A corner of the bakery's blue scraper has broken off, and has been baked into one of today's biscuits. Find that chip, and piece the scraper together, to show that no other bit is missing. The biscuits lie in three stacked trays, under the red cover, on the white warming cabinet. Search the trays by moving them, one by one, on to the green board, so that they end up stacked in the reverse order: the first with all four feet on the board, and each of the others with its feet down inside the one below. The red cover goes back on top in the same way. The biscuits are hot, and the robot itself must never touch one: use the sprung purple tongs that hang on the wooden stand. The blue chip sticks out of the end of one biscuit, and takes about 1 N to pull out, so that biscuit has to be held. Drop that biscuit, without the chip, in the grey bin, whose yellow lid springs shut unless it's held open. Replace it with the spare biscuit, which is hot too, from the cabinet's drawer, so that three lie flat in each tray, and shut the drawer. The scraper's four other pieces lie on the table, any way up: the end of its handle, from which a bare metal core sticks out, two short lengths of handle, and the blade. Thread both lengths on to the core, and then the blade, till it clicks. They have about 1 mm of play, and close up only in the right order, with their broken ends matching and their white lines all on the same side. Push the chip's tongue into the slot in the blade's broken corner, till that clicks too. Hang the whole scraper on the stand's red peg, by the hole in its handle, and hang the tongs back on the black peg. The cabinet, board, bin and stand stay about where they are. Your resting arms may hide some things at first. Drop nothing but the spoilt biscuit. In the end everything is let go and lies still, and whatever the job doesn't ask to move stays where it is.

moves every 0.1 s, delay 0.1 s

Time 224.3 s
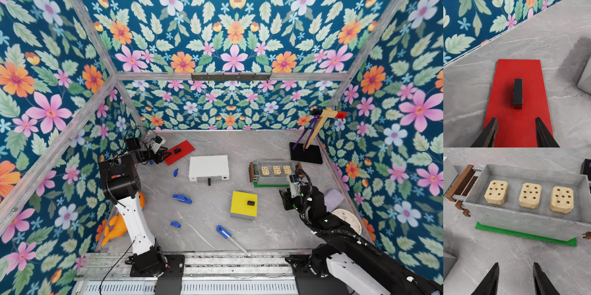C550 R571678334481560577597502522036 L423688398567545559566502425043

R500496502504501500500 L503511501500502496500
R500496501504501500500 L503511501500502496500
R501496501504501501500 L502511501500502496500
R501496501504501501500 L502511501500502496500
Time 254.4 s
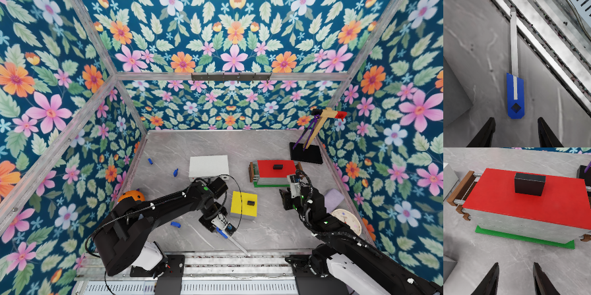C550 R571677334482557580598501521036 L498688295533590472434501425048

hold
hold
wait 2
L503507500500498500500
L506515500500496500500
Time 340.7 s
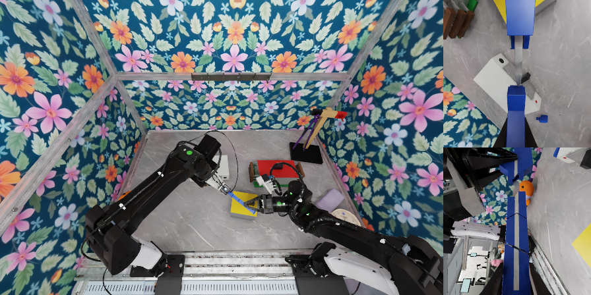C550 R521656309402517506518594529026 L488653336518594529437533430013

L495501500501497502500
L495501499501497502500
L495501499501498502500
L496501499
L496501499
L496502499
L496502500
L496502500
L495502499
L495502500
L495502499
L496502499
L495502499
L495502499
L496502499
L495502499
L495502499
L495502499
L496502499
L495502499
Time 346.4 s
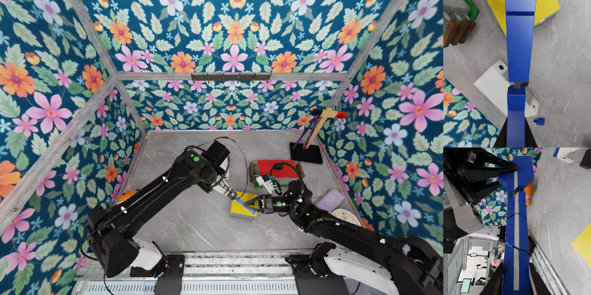C550 R521656309402517506518594529026 L493654331516594530438533429013

L512502489498501498500
L513502488497501498500
L510501491497501498500
L507501494
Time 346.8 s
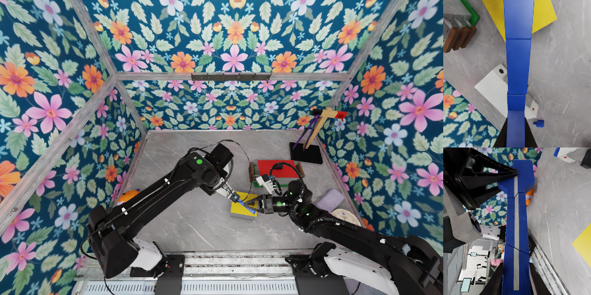C550 R521656308402517506518594529026 L495654329516594530438533429013

L506501495498501498500
L506501495498501498500
L504501497
L501501499498501499500
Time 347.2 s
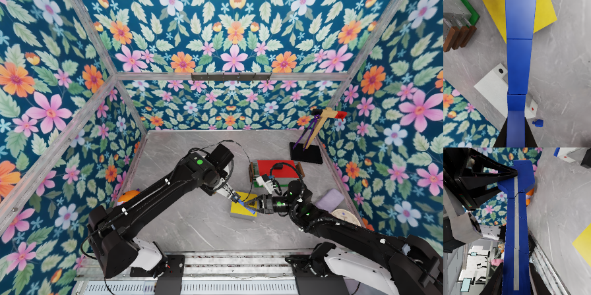C550 R521656308402517506518594529026 L495654329516594530439533428013

L500501501499500500500
L497501503
L495501505500500501500
L496501504
L496501504
L497501503
L497501503
L497501503
L497501503
L497501503
L497501503
L497501503
L498501502
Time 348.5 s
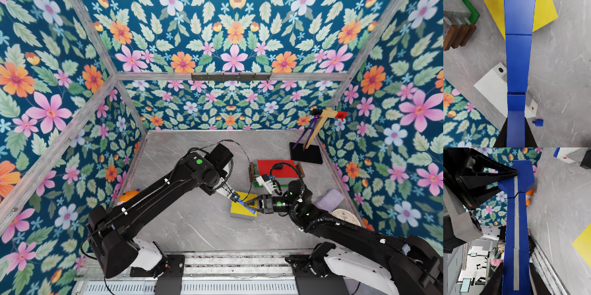C550 R521655309402517506518594529026 L495654329515594530439533428013

L498501502
L498501502
L498501502
L498501501
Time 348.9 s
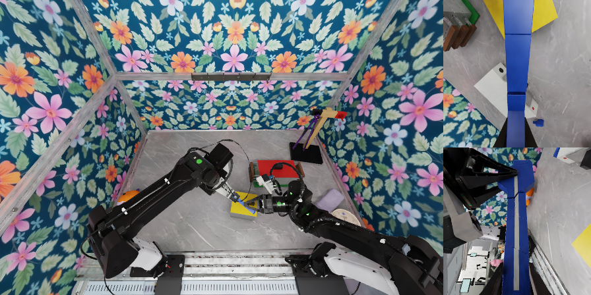C550 R521655309402517506518594529026 L495654329516594530439533428013

L498501501
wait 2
L498501501
hold
L499501501500499501525
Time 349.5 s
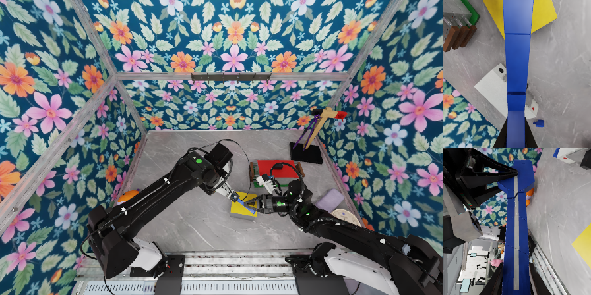C550 R521655309402517506518594529026 L495654329516594530438533429013

L499501501500499501525
L500501500500500500515
L502501498
L503501497
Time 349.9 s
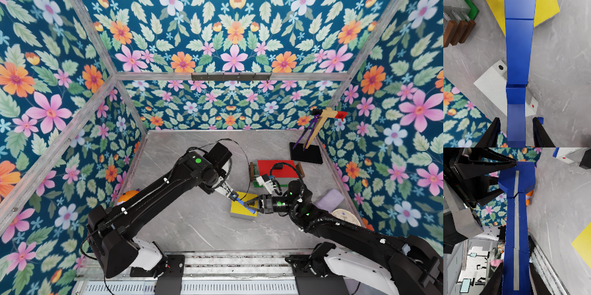C550 R521656309402517506518594529026 L493654330514594531439533428037

L503501497
L499490496
L495480494
L489470494499500499500
L487465493
L480472494498495499500
L475481495496492498500
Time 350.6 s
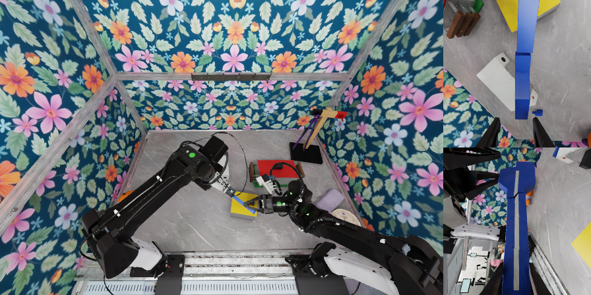C550 R521656309402517506518594529026 L490646332514594533441534427037

L472494500494486497500
L472502504493481496500
L476507506493478495500
L480511507493477494500
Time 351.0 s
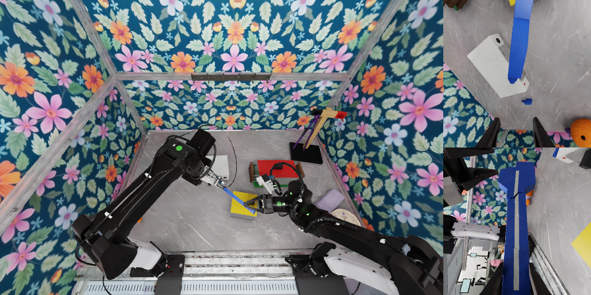C550 R521656309402517506518594529026 L479644335508594532453532417037

L483515508493476494500
L484520509492476494500
L485523510492475494500
L486524512492475493500
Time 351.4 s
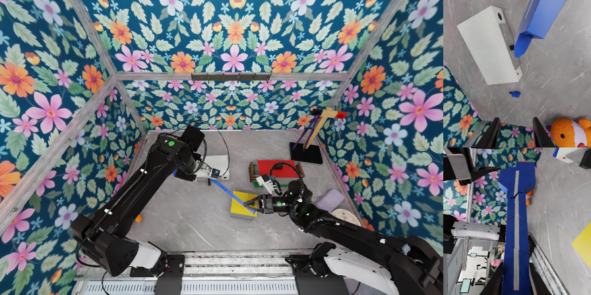C550 R521656309402517506518594529026 L470646338503595530477530407037

L488524513493474493500
L489523515494474493500
L489524515494474493505
L489524515494474493505
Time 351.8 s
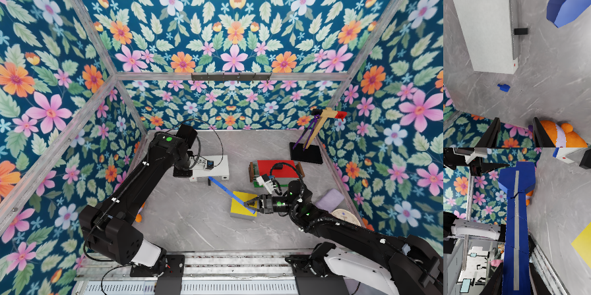C550 R521656309402517506518594529026 L462652343499597525503525403038

L489524515494474493500
L489524515494474493500
L489523516495474493500
L490521517495474493500
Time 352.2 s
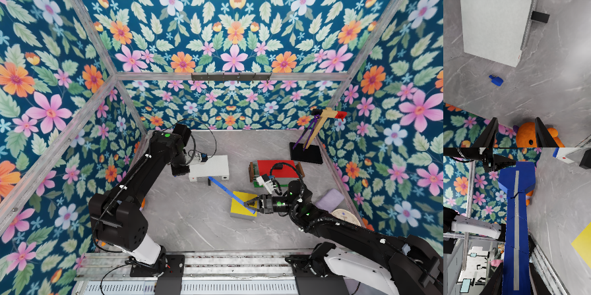C550 R521656309402517506518594529026 L455659348495598519529520406042

L491520518496473493500
L491519519497473493500
L491519519497473493500
L491519520497473493500
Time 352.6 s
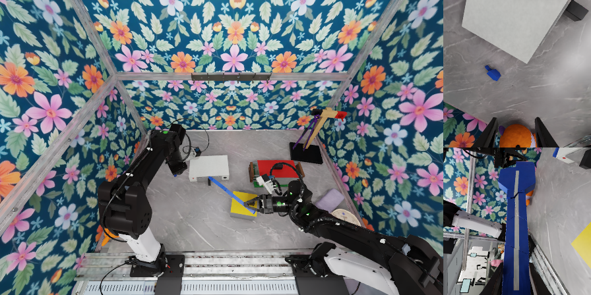C550 R521656309402517506518594529026 L449665352494599513554514417042

L491520520497473493500
L491522520497473493500
L491523519497473493500
L491523519497473494500
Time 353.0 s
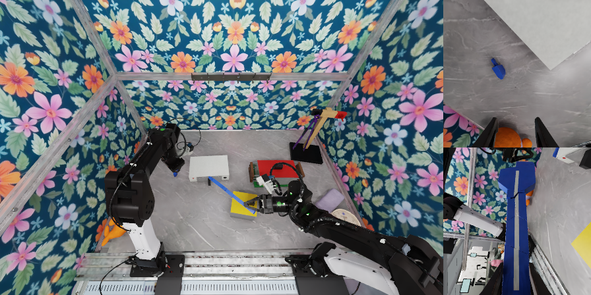C550 R521656309402517506518594529026 L442672358494600507574509434042

L492524519497474494500
L493523518497476494500
L496520514497480494500
L500518511498484495500
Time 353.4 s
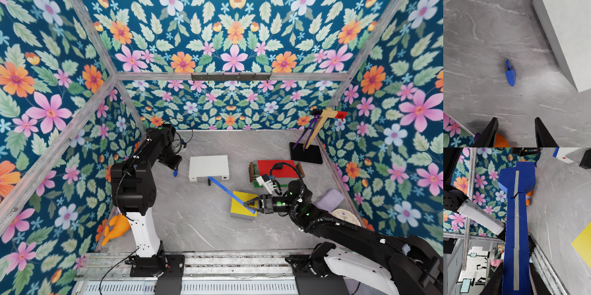C550 R521656309402517506518594529026 L437678363495600503589506454042

L503516509498487496500
L504515508499490496500
L504514508499491496500
L503513507499492496500
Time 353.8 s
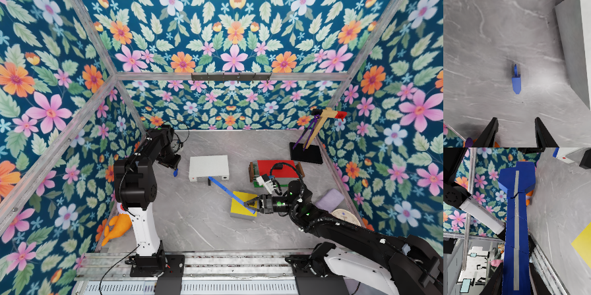C550 R521656309402517506518594529026 L435682365496600501594504465042

L503513506499493496500
L504512507499494497500
L504512507499494497500
L505510506499495497500
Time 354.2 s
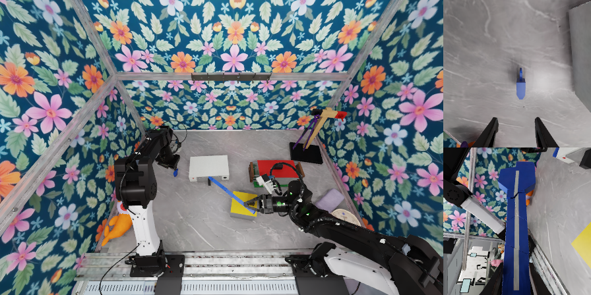C550 R521656309402517506518594529026 L434685366497600500596503471042

L506508504499497497500
L506506503499498497500
L507505503499499497500
L507505503499499497500
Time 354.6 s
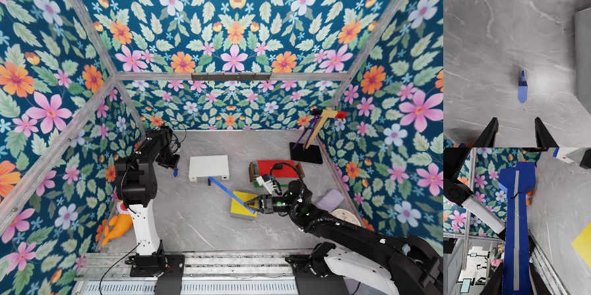C550 R521656309402517506518594529026 L433686366497600500596502473042

L507506503499499497500
L507506502499499497500
L507506502499499497500
L507506502
L507506502
L507506502
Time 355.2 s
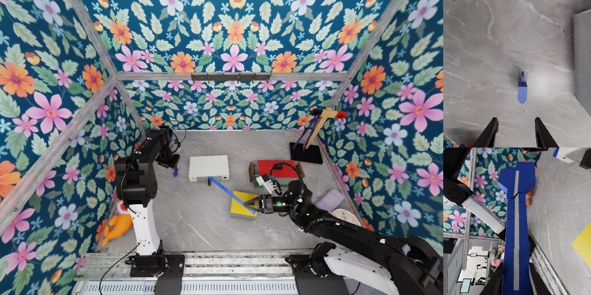C550 R521656309402517506518594529026 L433686367498600500596502474042

L506505502
L505503501
L504500501
L503499501
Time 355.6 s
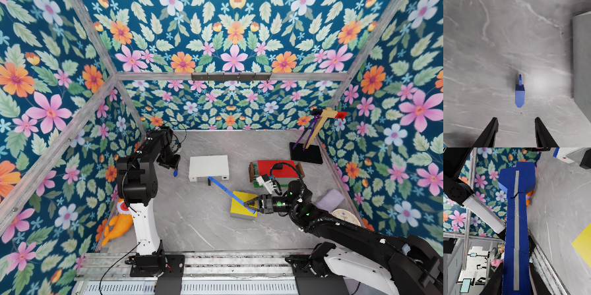C550 R521656309402517506518594529026 L434687367500600499597500475042

L502499500
hold
L502500500
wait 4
L503511499
L503520499500502501500
L503522497
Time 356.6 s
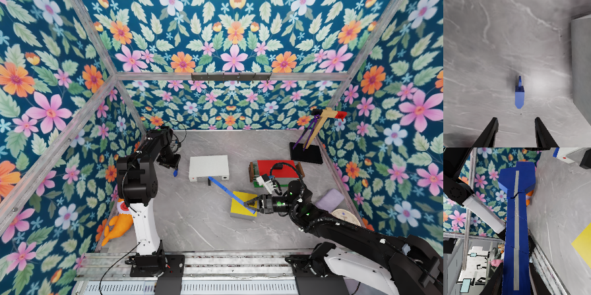C550 R521656309402517506518594529025 L434688368500600501597500475042

L503525495
L503522496
L502520497
L501517497
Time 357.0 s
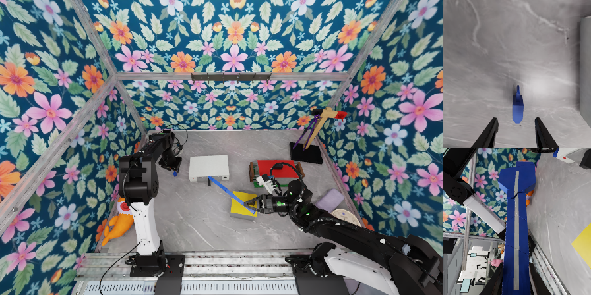C550 R521656309402517506518594529025 L435693367500600501597500474042

L501516497
L501515496
L501515494
L501515494
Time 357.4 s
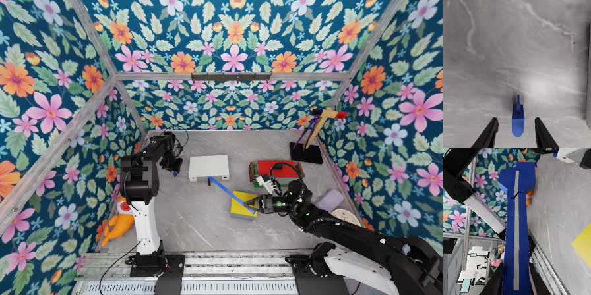C550 R521656309402517506518594529025 L435697368500600502597500474042

L501515494
L501512494
L501509493
L501507493
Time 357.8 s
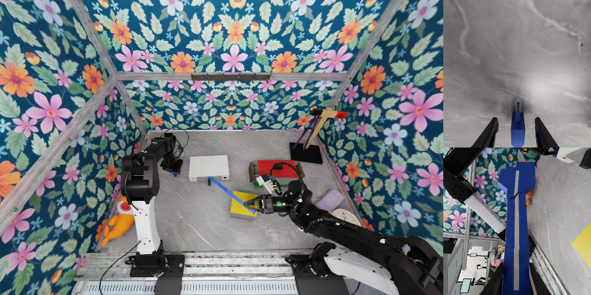C550 R521656309402517506518594529025 L435699368500600502597500474042

L501506493
L501506493
L501506493497501501500
L501506492497501501500
L501506492497501501500
L501505493
L501505493
L501505493
L501505493
L501505493
L500505493
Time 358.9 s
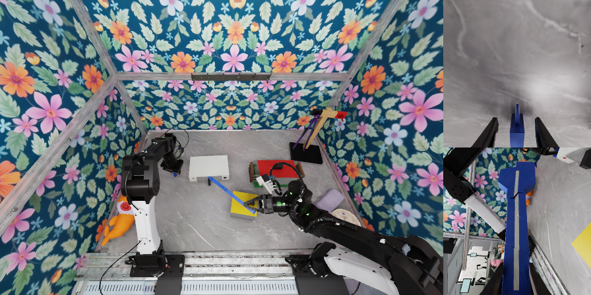C550 R521656309402517506518594529026 L436700368500600502596500474042

L499504494
L499503494
L498503495
L498503495
L498503495
L499503495
L498503495
L498503495
L498503495
L498503495
L499503495
L499502496
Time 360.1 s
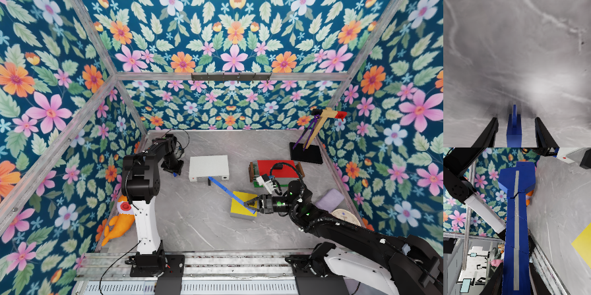C550 R521656309402517506518594529025 L436700367500600500596500473042

L499501498
hold
L499500498
L497500497
L494500496
L494499497
L496498499
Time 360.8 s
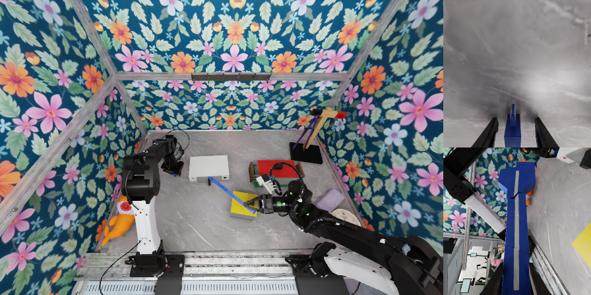C550 R521656309402517506518594529025 L436701366500600499596500473042

L497498499
L497498499
L496498500
L496498500
L496498500
L497498499
L496498500
L497498500
L497498500
L497498500
L497498500
L497498500
L497498500
L497498500
L497498500
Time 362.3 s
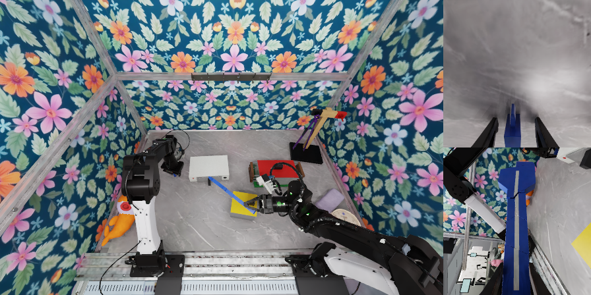C550 R521656309402517506518594529025 L436701366500600499596500472042

L498498500
L499498500
hold
L500498500
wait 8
L500498500501500499460
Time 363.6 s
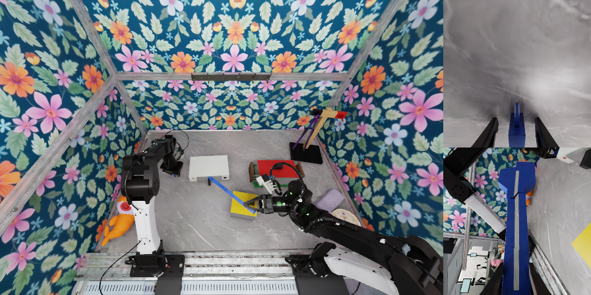C550 R521656309402517506518594529025 L435701366500600499596500473042

L500498500501500499460
L501498501501500499480
L501498503501500500489
L501498504501500500489
